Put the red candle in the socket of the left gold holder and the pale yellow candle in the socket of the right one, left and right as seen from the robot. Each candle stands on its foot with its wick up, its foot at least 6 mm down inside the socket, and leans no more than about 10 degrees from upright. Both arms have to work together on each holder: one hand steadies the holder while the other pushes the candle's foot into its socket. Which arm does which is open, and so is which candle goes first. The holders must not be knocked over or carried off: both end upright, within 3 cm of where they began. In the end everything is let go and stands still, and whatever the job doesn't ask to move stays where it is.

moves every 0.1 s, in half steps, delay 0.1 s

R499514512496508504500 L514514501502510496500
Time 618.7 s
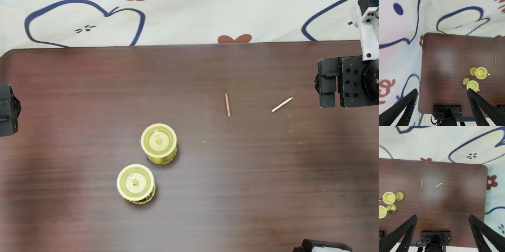C571 R561638317494590543599502511095 L424636301496590544599499511094

R499528524492518508500 L526526501504518492500
R498552540483530513489 L544542500507532486490
R496568552479540517489 L558542501515542485490
R494576554479546517483 L566542507521548483484
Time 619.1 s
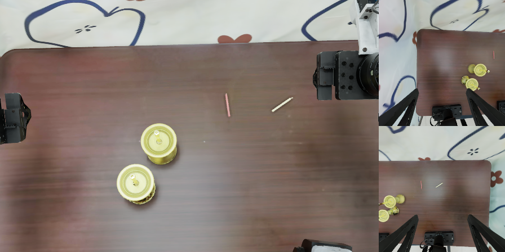C571 R561643320493592538600506503088 L428643301503590543600495503088

R494576552479550517488 L570540511525552481489
R492576548481552513482 L567538519529552481484
R492576546481552513488 L565536523531552479489
R495554530488540507494 L549516522527540485494
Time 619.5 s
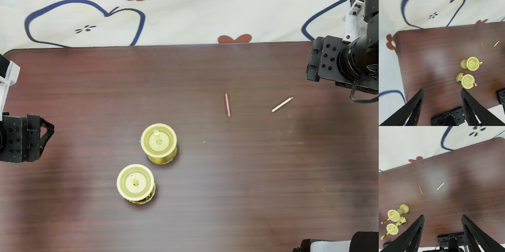C571 R559656328493596527597513479066 L436653300522587545597485481068

R495556528486540507489 L547512522529538485489
R495562526486542505489 L551514520531540483489
R493552520486534503493 L543514512525534487494
R493566518484538503488 L546516510527536485489
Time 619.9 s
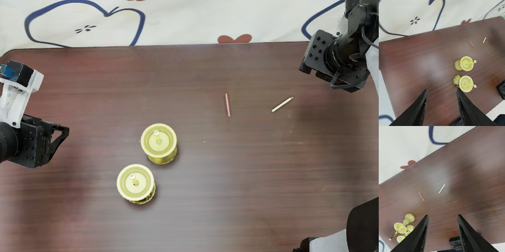C571 R558665332494597521591514460053 L442660302536580547591480464055

R491570518482542503488 L547514512533538483489
R493556514486534501493 L542512508527532485494
R493568512482538499488 L544512506529534483490
R492574510482542499489 L548508508535536484490
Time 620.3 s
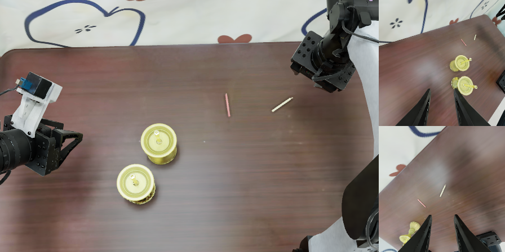C571 R557675335495599514582513445039 L447666303548574547583478450042

R494560506484534497493 L542508506529532485494
R494570504482536497500 L542508502531532483500
R494574502482540495500 L542504504535534482500
R494566500484534495500 L538508500529530481500
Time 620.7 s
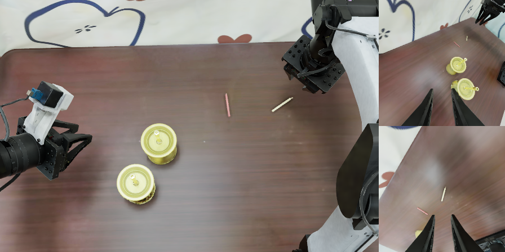C571 R555685337496600508572508431031 L452670303559565548575480437035

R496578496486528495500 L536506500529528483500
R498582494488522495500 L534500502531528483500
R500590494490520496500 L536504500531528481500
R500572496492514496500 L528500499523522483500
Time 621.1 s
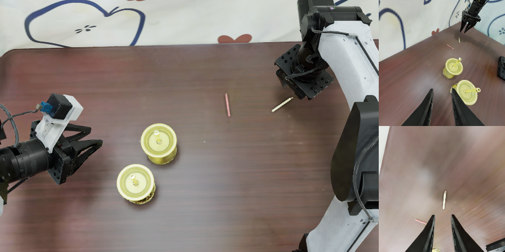C571 R554696337497600503562504422031 L456674303568556547565483426035

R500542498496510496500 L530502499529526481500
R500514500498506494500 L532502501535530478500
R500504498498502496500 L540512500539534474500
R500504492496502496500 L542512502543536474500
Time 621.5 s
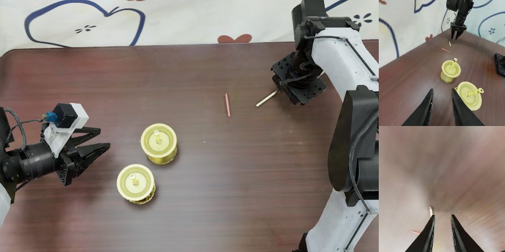C571 R554703338498600502558503419031 L459678303577546545556487418035

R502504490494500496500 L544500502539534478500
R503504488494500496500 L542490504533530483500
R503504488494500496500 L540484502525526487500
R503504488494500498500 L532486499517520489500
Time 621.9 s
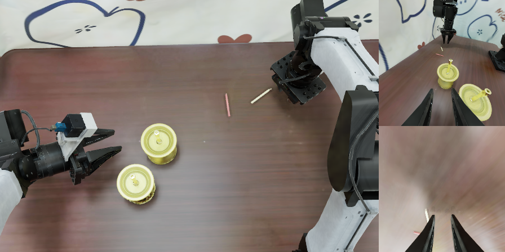C571 R554703338499600503558503419031 L465682304586534539543495410035

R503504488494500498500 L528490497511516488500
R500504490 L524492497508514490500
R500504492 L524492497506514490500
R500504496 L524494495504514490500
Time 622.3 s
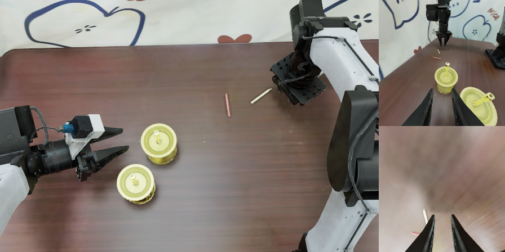C571 R554703337500600501558501419031 L468682305589531535537499407035

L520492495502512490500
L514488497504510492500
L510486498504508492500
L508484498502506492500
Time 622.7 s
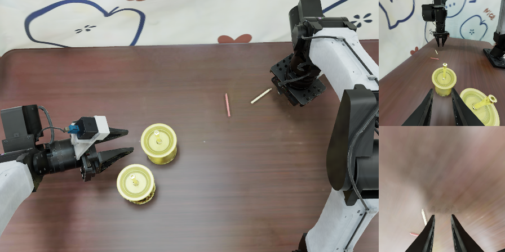C571 R554704337500600500558500419031 L470683305590530532534499406035

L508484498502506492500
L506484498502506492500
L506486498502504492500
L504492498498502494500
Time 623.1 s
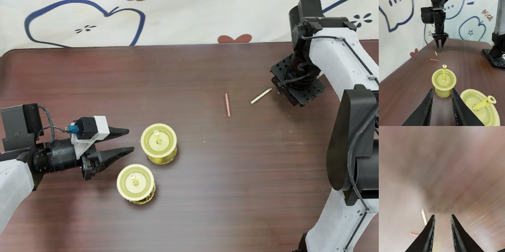C571 R554704337500600500558500419031 L470682305591528531532500405035

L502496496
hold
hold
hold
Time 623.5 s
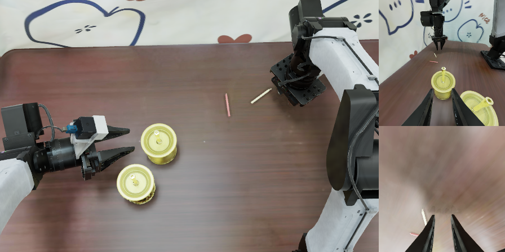C571 R554704337500600500558500419031 L471681304592526530531500405035

hold
R478498507500498500500
R461498512500494500500
R455498516500494500500
R457492520
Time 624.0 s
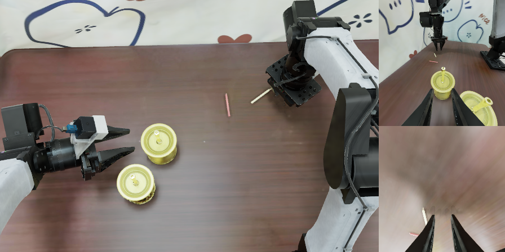C571 R551705337500600499560499420031 L471681304592526530531499405035

R467488521
R473488517
R475490515
R477490513
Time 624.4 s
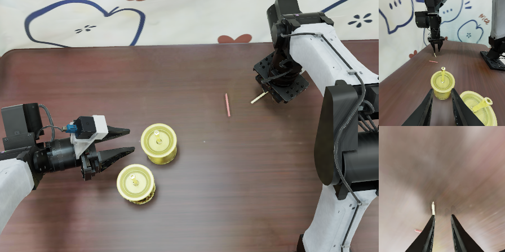C571 R546705338500600499561499421031 L471681304592526530531498405035

R479490513
R479490513
R479490513
R483490513
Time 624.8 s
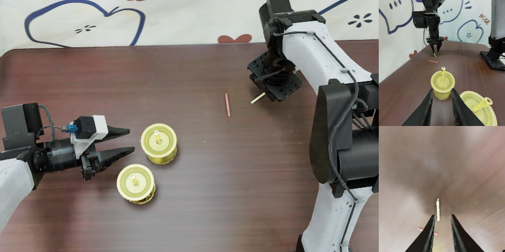C571 R543705339500600499561499421031 L471681304592526530531498405035

R489490512
R496490510
R498490508
R498490508
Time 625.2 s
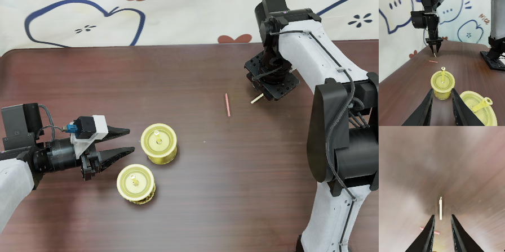C571 R542705340500600499561499421031 L471681304592526530531498405035

R498492508
R498494504
hold
hold
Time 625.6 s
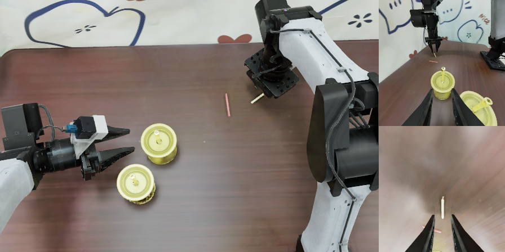C571 R542704341500600500560500420031 L471681304592526530531498405035

hold
R500506500
R502512500
R502512500
R504516500502498502500
R506522500
R506524498
R504524500
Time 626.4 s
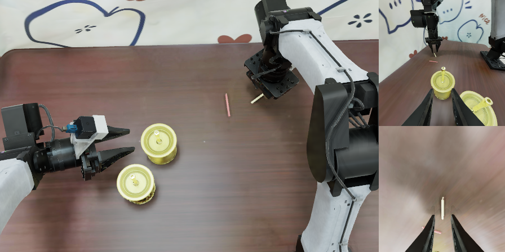C571 R541704341500600500560500420030 L471681304592526530531498405035

R502526500
R504530500
R504532498
R504526500
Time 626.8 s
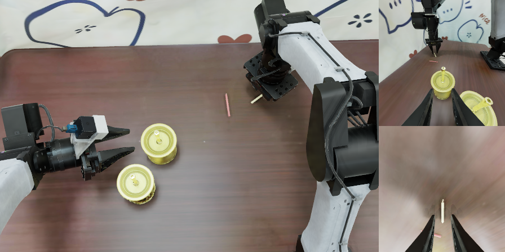C571 R541707341500600501560500420030 L471681304592526530531498405035

R504526500
R504526500
R504524498
R502520498
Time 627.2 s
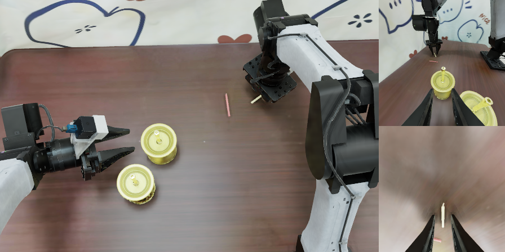C571 R541709341500600501560501420030 L471681304592526530531498405035

R504514500
R500500500500500500500
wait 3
R502502500500500500470
R502502500500500500470
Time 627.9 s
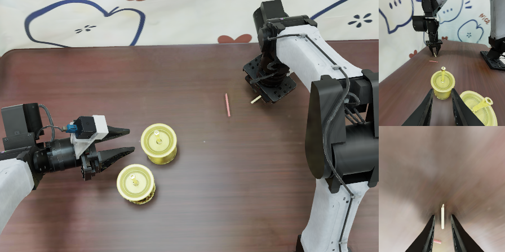C571 R541709341500600501560500420022 L471681304592526530531498405035

R502502500500500500487
hold
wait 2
R500474500
R498446500502498500498
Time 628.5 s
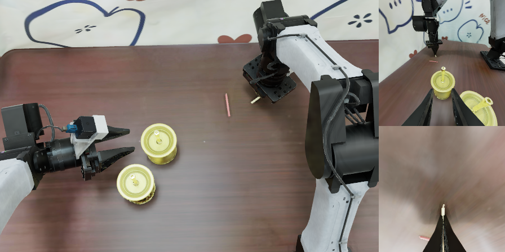C571 R541709341500600500560500420003 L471681304592526530531498405035

R484422489508486496498
R473408477516476495497
R473418473516476495498
R470430465522470493497
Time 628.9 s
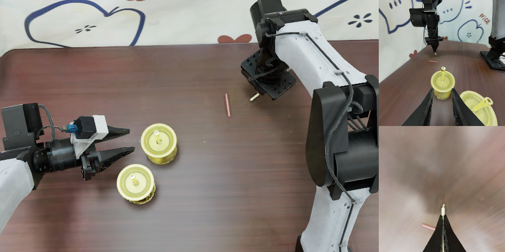C571 R539701340501600503564502424003 L471681304592526530531498405035

R472450459522466491498
R468460454527460489498 L512502505502506498500
R459454468532456491497 L524506507502510496500
R459450482538456492498 L541510514502516494500
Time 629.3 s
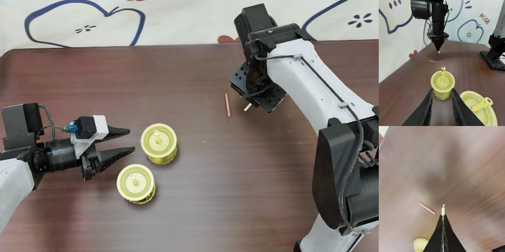C571 R534695331503599511577504436003 L472681304592526529531499405035

R460450488540458494498 L549512518500518492500
R458454492540458494498 L551510522502518490500
R458452492540458494498 L551504526505518488500
R456450496542458494498 L541496526507516488500
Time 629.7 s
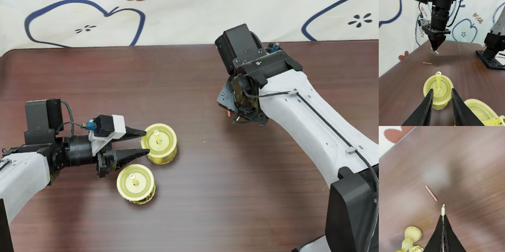C571 R527690325503597525589509455003 L479685305595525520522496402035

R454448496544458494498 L535492524507514488500
R454446496544458494498 L521488517506508490495
R452444496544460496498 L511488513504506492495
R452442496546460496498 L506490508502504494493
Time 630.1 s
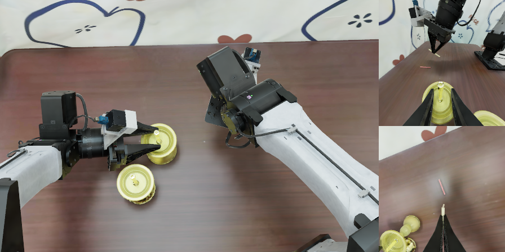C571 R520685321499592540597511478003 L484686307596522516516498401032

R452440494546462498498 L504494506502504494495
R450438492546462498498 L504494504502504494493
R448436494548462500498 L504494504502504494495
R444436491548464500498 L504496504500504496494
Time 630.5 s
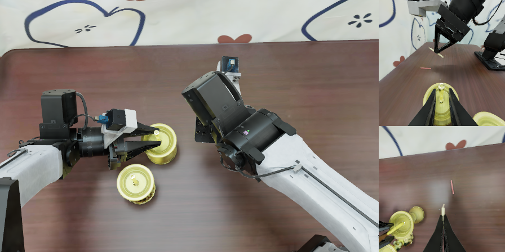C571 R513679317491584553599510501003 L484685307597521515516498401024

R442436491548464502498 L504496504
R438432491550464504498 L502498502500502498491
R434430491550466506498 L502500496500500500493
R428428493550468508498 L500504496498500500490
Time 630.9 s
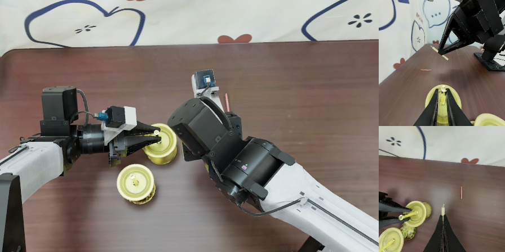C571 R504674313480574564597506523003 L484684308597519514515499401015

R428430497548472510498 L500504498500500500494
R440438501542478512498 L498504498
R450454508534486512498 L500504496
R455466510527490513498 L500504496
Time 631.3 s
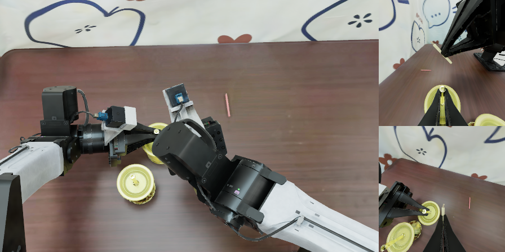C571 R494669311469563571592500539003 L485684308597519514514499401009

R459476512523494513498 L498504496
R463486510518494511498 L500504498
R469486511516496511498 L500504498
R472482509515496513498 L500504498
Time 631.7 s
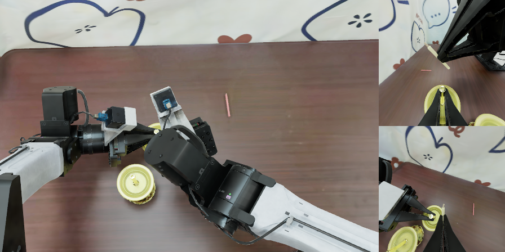C571 R490669311466559574590499543003 L485684308597519514514499401009

R472482507515496513498
R472484507514496511498
R474486507514496511498
R480482507512498511498
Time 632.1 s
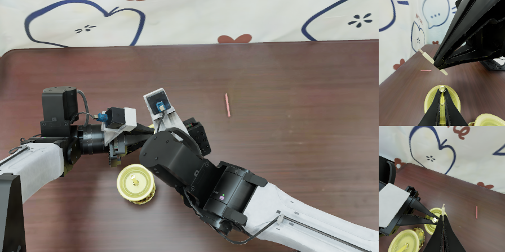C571 R487670311464556574589498545003 L485684308597519514514500401009

R484480505512498511498
R488478505510500510498
R488478503510500510498
R490480504510500510498
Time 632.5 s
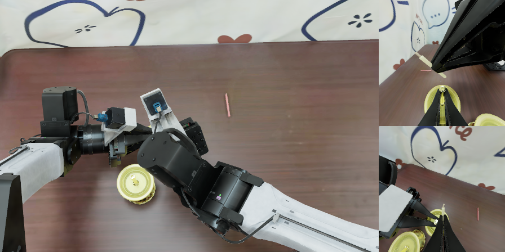C571 R486670312464555575589498545003 L485684308597519514514500401009

R490480504510500510498
R492482504508500508498
R494484504506500506498
R496486502504500506498
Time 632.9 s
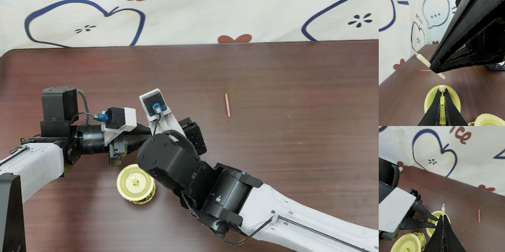C571 R485669312462553576589499545003 L485684308597519514514500401009

R498490500
R500494500
hold
hold
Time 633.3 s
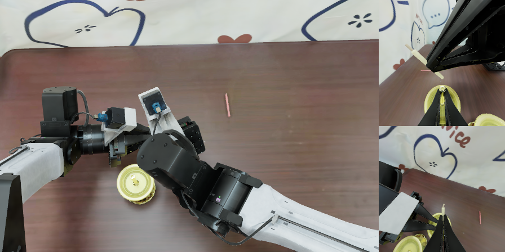C571 R484668312461551577589500545003 L485684308597519514514500401009

hold
hold
hold
hold
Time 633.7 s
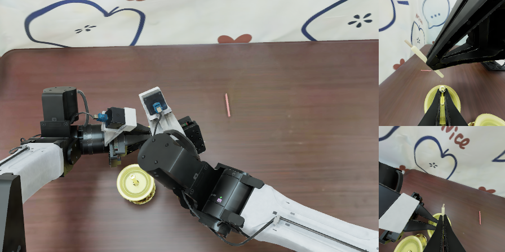C571 R484668312461550577589500545003 L485684308597519514514500401009

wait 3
R496506498
R490508496
R488510493498500498498
R486512493
R486514497
R490514500
R492508502
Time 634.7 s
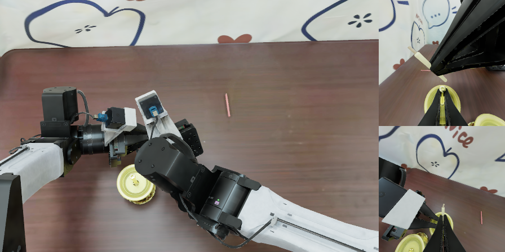C571 R483669311460551576589499547003 L485684308597519514514500401009

R494504504
R494504504
R494504504
R494504504
R494500504
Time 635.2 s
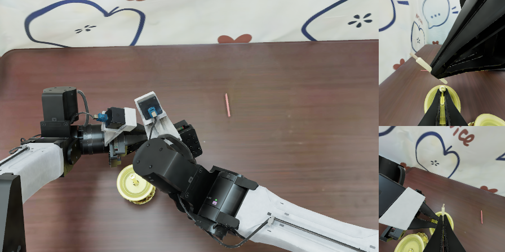C571 R483670311461552576589499546003 L485684308597519514514500401009

R494496502
R494492502
R496490502
R496490504
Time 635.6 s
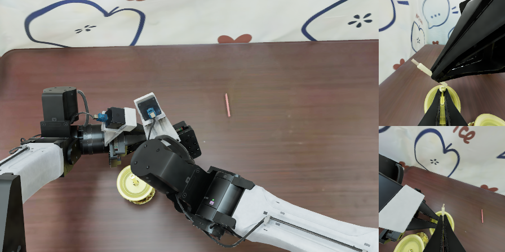C571 R483671311462552576589499545003 L485684308597519514514500401009

R498494502
hold
hold
hold
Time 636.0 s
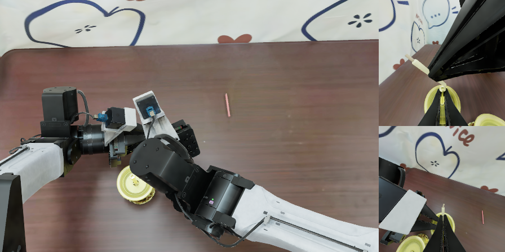C571 R482669311461551577589500545003 L485684308597519514514500401009

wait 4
R500504500
R500506500
R500510500
R500514500
R502514500
R504514498
R506514498
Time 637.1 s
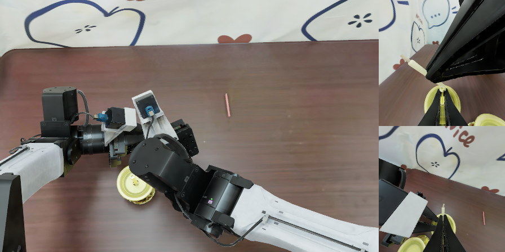C571 R481669312461550577589500545003 L485684308597519514514500401009

R506514498
R506516498
R506514496
R504512496
